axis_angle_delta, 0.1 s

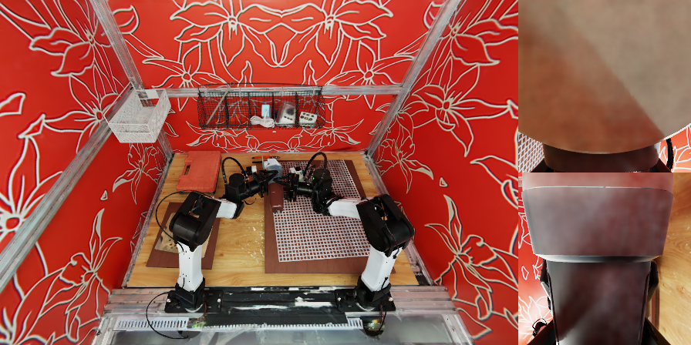R 381 -2 183, 25 96 -8, -11 -6 -99, 55. L 424 0 179, 47 -88 1, 9 6 99, 58. Camera -136 63 872, 65 1 -76, 0 -100 -1

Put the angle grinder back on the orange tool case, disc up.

right position: -0.1 -0.1 -0.3; rotation: 0.37 0.70 0.61 1.0; gripper: 1.5
left position: -0.2 0.3 1.8; rotation: -0.17 -0.98 0.00 5.5; gripper: 1.8
